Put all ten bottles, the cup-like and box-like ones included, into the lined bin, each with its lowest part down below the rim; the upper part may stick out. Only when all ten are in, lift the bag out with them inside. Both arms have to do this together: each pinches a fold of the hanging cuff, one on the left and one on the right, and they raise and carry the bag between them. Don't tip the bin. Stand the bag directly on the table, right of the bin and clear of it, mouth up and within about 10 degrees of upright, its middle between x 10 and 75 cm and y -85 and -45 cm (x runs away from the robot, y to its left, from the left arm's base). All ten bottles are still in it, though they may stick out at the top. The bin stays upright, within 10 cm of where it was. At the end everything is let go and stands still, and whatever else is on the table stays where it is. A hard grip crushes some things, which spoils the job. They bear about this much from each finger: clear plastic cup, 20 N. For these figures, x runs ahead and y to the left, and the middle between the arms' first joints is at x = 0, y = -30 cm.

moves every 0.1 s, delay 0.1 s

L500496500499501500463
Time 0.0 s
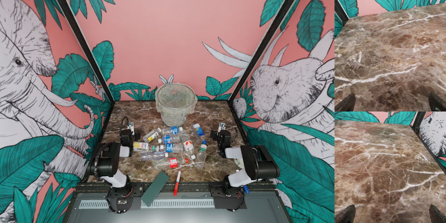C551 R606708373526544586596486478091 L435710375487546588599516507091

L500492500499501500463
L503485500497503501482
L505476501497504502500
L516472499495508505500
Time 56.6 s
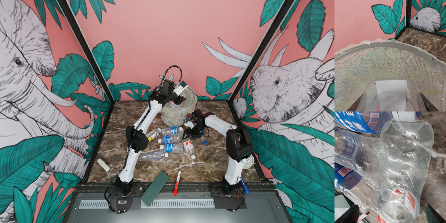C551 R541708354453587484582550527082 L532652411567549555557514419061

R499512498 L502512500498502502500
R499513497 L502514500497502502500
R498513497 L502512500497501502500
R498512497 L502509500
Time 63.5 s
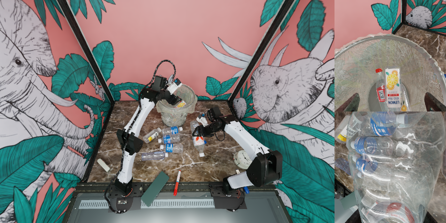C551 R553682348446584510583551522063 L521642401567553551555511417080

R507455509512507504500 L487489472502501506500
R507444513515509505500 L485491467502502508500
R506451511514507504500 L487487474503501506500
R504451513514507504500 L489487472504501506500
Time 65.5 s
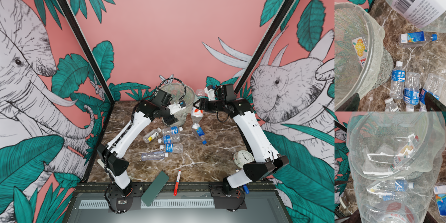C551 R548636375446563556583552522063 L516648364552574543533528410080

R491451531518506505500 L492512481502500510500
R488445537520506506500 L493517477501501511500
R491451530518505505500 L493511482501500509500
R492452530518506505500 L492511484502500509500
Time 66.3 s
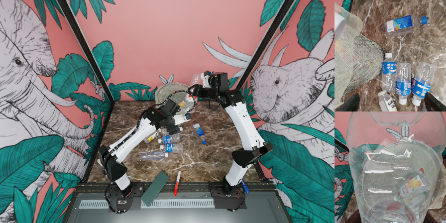C551 R541623392449549570583551525063 L519658354542582539522533408080

R490456534521507504500 L494522483502500512500
R490456532521506504500 L495523483501500512500
R488467532519506502500 L497525482501501513500
R489472533519506500500 L498527484502500514500
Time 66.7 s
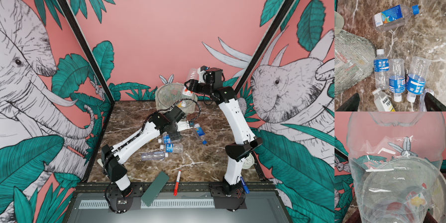C551 R536620402452543576584548526063 L521664348535586537515534407080

R493470525518505500500 L495526488501499512500
R493481523516504496500 L497531488501499513500
R493488521515503493500 L497534490500499514500
R493486519515503494500 L497532492501498513500
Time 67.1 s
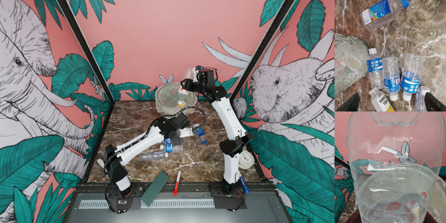C551 R532624409456542579587543525063 L523671342528589537507536407080

R492495516512502491500 L498533491501499513500
R493502515510501489500 L497533491501498513500
R494505514508501488500 L497531493501498512500
R494510512506501487500 L497536493501498513500
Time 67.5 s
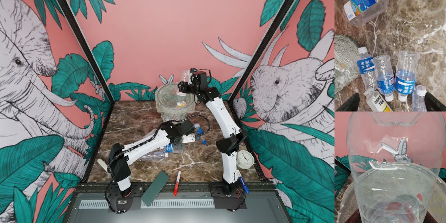C551 R529633413461547580591531526063 L525681338519592535499536407080

R496510509505501487500 L496536495501498513500
R498506506505500488500 L495535496502498512500
R501493504507500493500 L493524499502497509500
R501491505507501495500 L492521501502497508500
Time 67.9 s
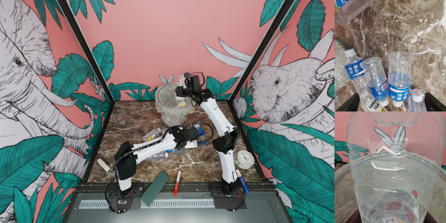C551 R526643415467554577594519527063 L527690335511593534493535407080

R501492505506501495500 L492518503502497507500
R499492505506501496500 L492521503502497507500
R499493505505500496500 L491521502502498507500
R499491505506501497500 L490519501502498507500
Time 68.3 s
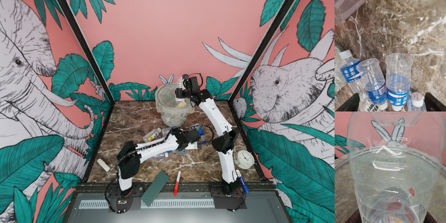C551 R526646415470556577595515527063 L527693336509593535493535407080

R500485505507501498500 L491514501502498506500
R500482504507501499500 L491514502502498506500
R500484505507500499500 L490515502501498506500
R500486505506500499500 L489517503501498506500
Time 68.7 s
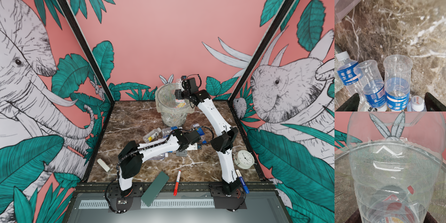C551 R526649415472559576596512527063 L527696336508593535492536407080

R500486505507501499500 L489516502501498506500
R500484505507501500500 L489512502501498506500
R499483505507501500500 L489509502501498506500
R500481505507501501500 L488508502502498506500
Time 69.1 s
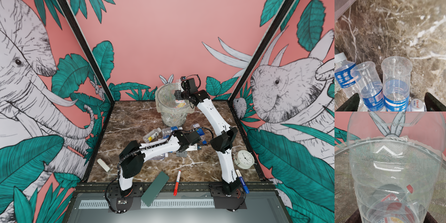C551 R526650415473560575596510527063 L528698336507593535492535407080

R500481505507501501500 L488507502502498506500
R500480505507501501500 L488507502501498505500
R500478505508501502500 L488507501501498505500
R500477505508500502500 L488507501501498505500
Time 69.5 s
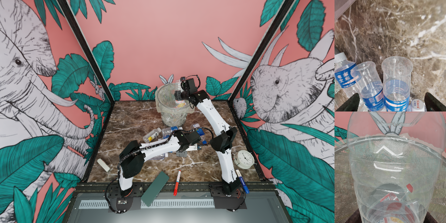C551 R526651415473561575596509527063 L528698336507593535492536407080

R500477505508500502500 L488507501501498506500
R500477505508500502500 L488507501501498506500
R500477505508500502500 L488507501501498506500
R500477505508501502500 L488507501501498506500
R500477505508501502500 L488507501501498506500
R500477505508501502500 L488506500501498505500
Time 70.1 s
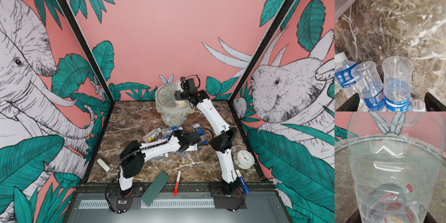C551 R526651415473561575596509527063 L527698337506593536492537407080

R500477505508501502500 L490505499500498504500
R500477505508501502500 L493503499500498503500
R499478505508500502500 L495501500
R499482504507500502500 L496501499
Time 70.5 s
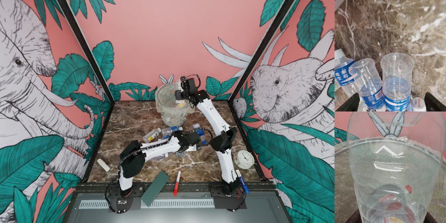C551 R526650415474559576596509526063 L526700337503593537491537407080

R499487503505500502500 L497501499
R499489501503500502500 L497501499
R500491500 L497501499
R500491500 L497501499
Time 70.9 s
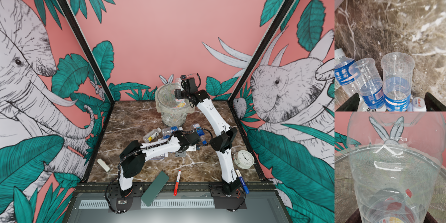C551 R526648416473556578596509527063 L525700337503593537491537408080

R500493500 L497501499
R500493500 L497500499
R500495500 L498500499
R500496500
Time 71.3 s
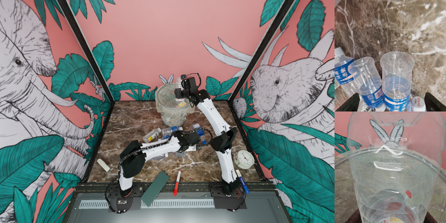C551 R526646416473556579596509527063 L525700337502593537492537407080

R500497500
R500497500
R500497500 L500503501
R500497500 L501505502
R500497500 L501506502
R500497500 L501508504
R500497500 L502508505500501498500
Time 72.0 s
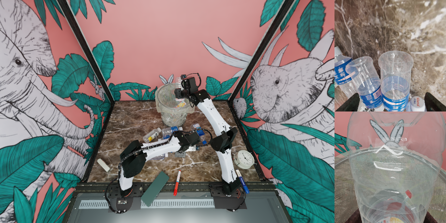C551 R526646416473556579596509527063 L524701337500593536492536407080

R500497500 L503506505
R500500500 L504506505
R500503500500500500500 L505505506
R500505500 L504506506
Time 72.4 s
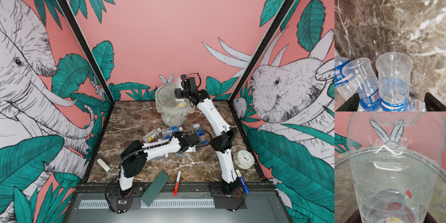C551 R526648417473556578596509527063 L525703337501593537492536407080

R501501499499500500500 L503508505
R501500499 L503509505
R501500499 L503508505
R501504499499500500500 L504508505
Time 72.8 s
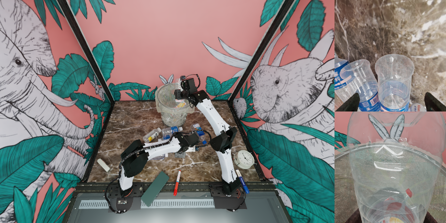C551 R526650417474557578596508527063 L525705337501593537492536407080

R501506499498500499500 L503508505
R501502499 L503508504
R501504500498500499500 L503509505
R501508500 L503509505
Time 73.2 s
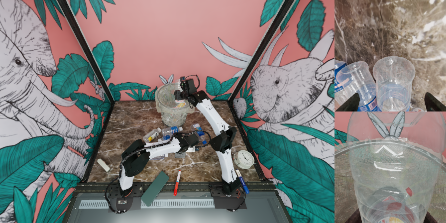C551 R526651417474558577596508526063 L525707338501593537492537407080

R501509500497500499500 L503508505
R501513500496500498500 L503508505
R501516500496500498500 L504508505
R501516500496500498500 L504508504
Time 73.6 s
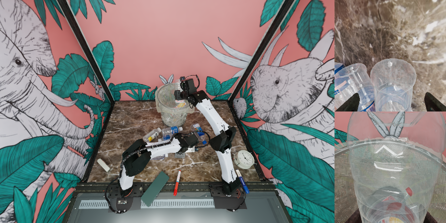C551 R526652417474559577596508526063 L525709338501593537492537407080

R501516499496501498500 L503509504
R501517500495501498500 L503509504
R501519500495501498500 L503508505
R501520500495500498500 L504508505
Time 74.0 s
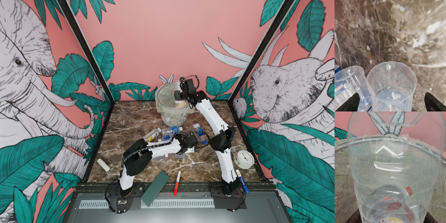C551 R526654417475561575596507526063 L525712339501593537492537407080

R501518499495500498500 L503509504
R501517499495501498500 L503509504
R501518499495501498500 L503509504
R501519499495501498500 L504509504
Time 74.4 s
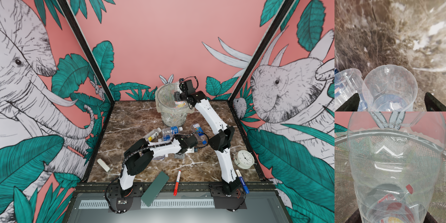C551 R526657417476562574596507526063 L525714339501593537492537407080

R501516499496501498500 L504508504
R501516499495501498500 L503506503
R501519499495501498500 L503503503
R501520499495501498500 L503502503
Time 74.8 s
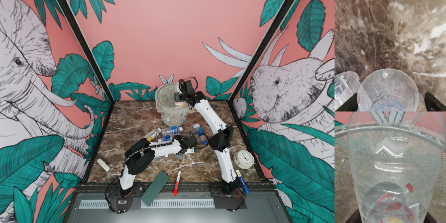C551 R526659417477564573596506526063 L525716339501593537492537407080

R501519499495501498500 L503501503
R501521499494501498500 L503501503
R501522499494501498500 L502501503
R501523499494501498500 L503501503
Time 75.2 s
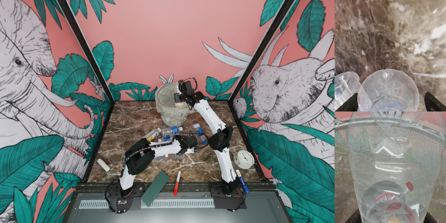C551 R526661417477565572597505526063 L525716340501593537492537407080

R500500500500500500500 L500500500500500500500
R500500500
hold
hold
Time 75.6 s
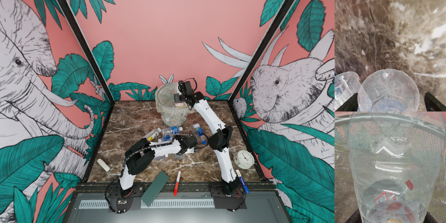C551 R526661417478566572597505525063 L525716340501593537492537407080

hold
hold
hold
hold
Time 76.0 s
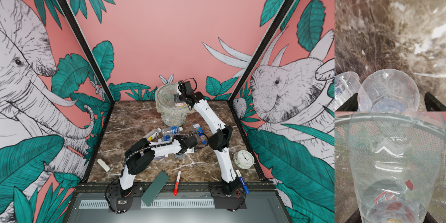C551 R526662417478566572597505525063 L525716340501593537492537407080

hold
hold
hold
hold
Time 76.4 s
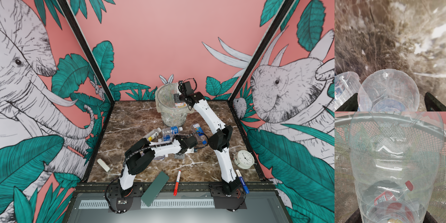C551 R526662418478565573597505525063 L525716340501593537492537407080

hold
hold
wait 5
R501499499499500500525 L501501502500501499495
R501500499499500500525 L503501505499501499495
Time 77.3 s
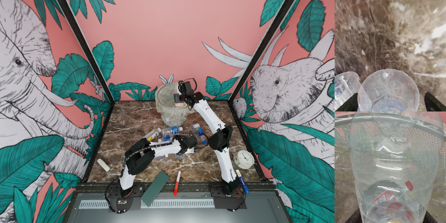C551 R526662418478565572597505525068 L525716340501593537492537407079

R501499499500500500515 L503501504499501499490
R500497501 L503501504499500498490
R500491498 L504498503500500498490
R500481496 L505497503500500497490
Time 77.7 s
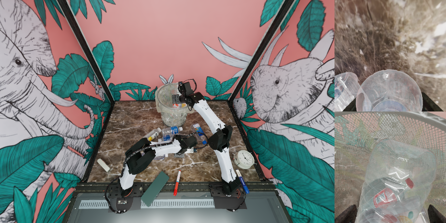C551 R526664417479567571597504525087 L524717340500593536491536407065

R501470490504499500500 L505491502500500497490
R501460485505498501500 L505485500500500497490
R505453477505495500500 L505471499501500496490
R510441471506494499500 L505458497502500494495
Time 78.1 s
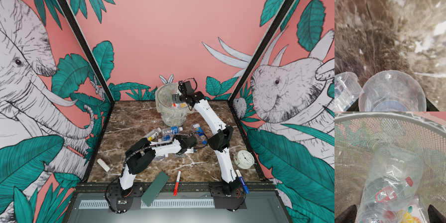C551 R526659413478567571596504527087 L524717340499593536491536407061

R516442468506492499500 L506445499504499491495
R520449468505490499500 L505436502505498489495
R521464471503490498500 L506436503505498488505
R522479474501490497500 L504439505506497488500
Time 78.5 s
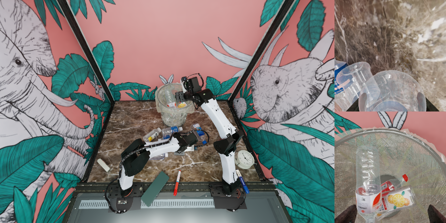C551 R531642403472563572594502535087 L524704340504592539493539408061

R524492477500489496500 L501441507506496488500
R525496476499488496500 L500440509506496488500
R517491484501490498500 L501448508506496489500
R516489484503490499500 L499447511507496488500
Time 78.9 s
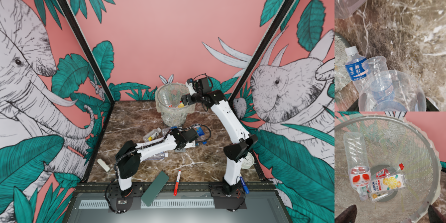C551 R539642396470567567591500541087 L525693341509590542496542410061

R518496481502489499500 L498445513507495487500
R522503476501487498500 L498439516508495485500
R516496485503489499500 L500444514508495486500
R512496487505489500500 L499444513508496486500
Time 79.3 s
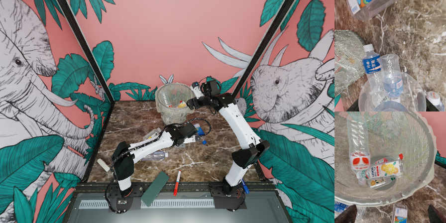C551 R548644387465570562587499550087 L525680345516587547504547412061

R510503486505488499500 L499443513508496486500
R513513482503487498500 L498438517509495485500
R510505489504490499500 L498444514508496486500
R507506491505490499500 L497442513508496485500
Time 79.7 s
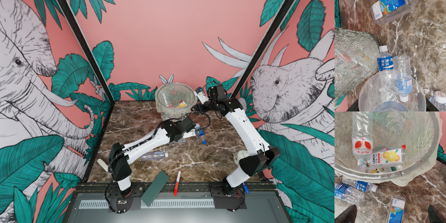C551 R552648381462572558582497557087 L525671349520583551509551414061

R503511489505489499500 L497441513509496485500
R505520485503488498500 L497436516510496483500
R503513491504490499500 L498443513509497485500
R501512492505490499500 L497442513509497484500
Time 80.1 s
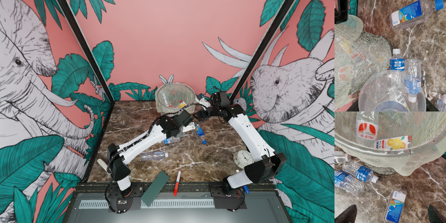C551 R556656375459573554576495564087 L524659354526578558518555418061

R499515491505489499500 L498439514509498484500
R500521486504488498500 L498434516510497482500
R500514492504490499500 L499443513509498484500
R496512493504489499500 L500448514508499485500
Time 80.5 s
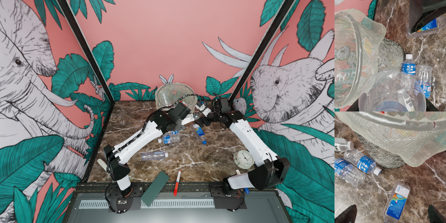C551 R556663370457574551571493570087 L523647358530571563526558423061

R493513493504489498500 L501449516508499485500
R492519489503488497500 L502441521510498482500
R494514492503490498500 L503453517508499485500
R487511493503489498500 L505458519508500485500
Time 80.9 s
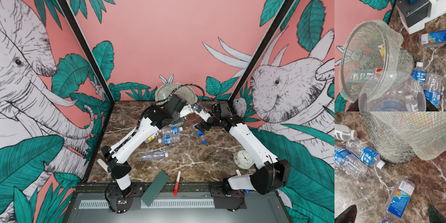C551 R557670366455576547565491576087 L522635363535563569535559428061

R481509493503489497500 L507457524509500484500
R476511491502488496500 L508450531510499482500
R483509494502491497500 L508452525510500483500
R481509496502491495500 L509452527511500481500
